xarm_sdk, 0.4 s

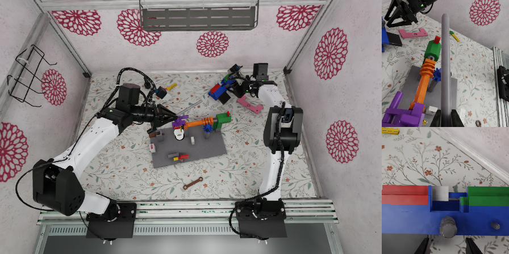R 578 -231 96, 54 55 -64, 72 -69 1, 31. L 325 37 243, 13 -90 -42, -89 -29 36, 10. Camera -42 -35 905, 44 1 -90, -1 -100 -2
right.set_servo_cartesian([577.6, -231.5, 95.8, 179.2, -50.1, 46.8])
right.set_gripper_position(285)
left.set_servo_cartesian([324.9, 36.7, 243.2, 139.5, -56.7, -36.4])
left.set_gripper_position(89)

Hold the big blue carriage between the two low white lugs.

right.set_servo_cartesian([588.4, -222.7, 89.0, 179.6, -50.8, 45.5])
right.set_gripper_position(292)
left.set_servo_cartesian([325.1, 36.6, 243.3, 139.6, -56.8, -36.4])
left.set_gripper_position(0)
